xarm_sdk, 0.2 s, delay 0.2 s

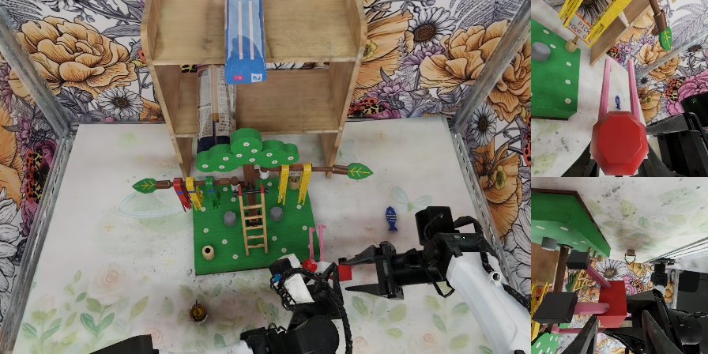R 238 -166 155, 5 86 -51, -99 -2 -14, 44. L 245 -115 168, 89 -41 -22, -12 -66 74, 34. Camera -8 14 926, 53 -2 -85, -2 -100 1
right.set_servo_cartesian([237.6, -166.3, 155.3, -164.7, 58.1, -75.7])
right.set_gripper_position(403)
left.set_servo_cartesian([244.9, -115.1, 167.7, 106.5, -39.6, 54.7])
left.set_gripper_position(305)

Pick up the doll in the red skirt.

right.set_servo_cartesian([236.9, -184.2, 170.3, -163.1, 58.6, -74.5])
right.set_gripper_position(401)
left.set_servo_cartesian([245.8, -112.1, 168.1, 106.4, -39.8, 55.4])
left.set_gripper_position(218)
